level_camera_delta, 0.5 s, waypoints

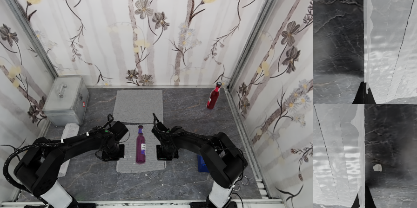R 49 873 354, -11 99 1, 99 11 4, 2. L -186 864 350, 9 100 2, 100 -9 5, 2. Camera 891, 1 78 63, 100 -1 0

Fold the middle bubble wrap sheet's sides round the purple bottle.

R510496495498502496498 L497501495498502501498
